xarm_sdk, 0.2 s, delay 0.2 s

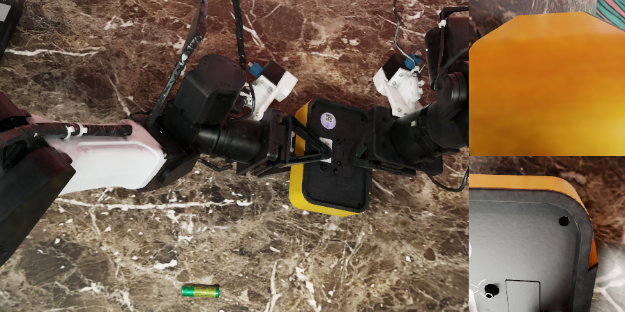R 379 -121 59, -8 42 -91, 14 -89 -42, 13. L 369 -58 49, 14 -92 -37, 5 -37 93, 40. Camera 124 -13 754, 30 8 -95, 25 -97 0
right.set_servo_cartesian([378.9, -120.6, 58.9, -154.8, 0.7, 9.5])
right.set_gripper_position(118)
left.set_servo_cartesian([368.8, -57.6, 48.6, 111.7, -0.1, 8.7])
left.set_gripper_position(358)

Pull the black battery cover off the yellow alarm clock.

right.set_servo_cartesian([379.0, -120.3, 50.5, -154.9, 0.9, 9.5])
right.set_gripper_position(106)
left.set_servo_cartesian([367.6, -55.6, 41.9, 113.1, 0.6, 9.2])
left.set_gripper_position(216)
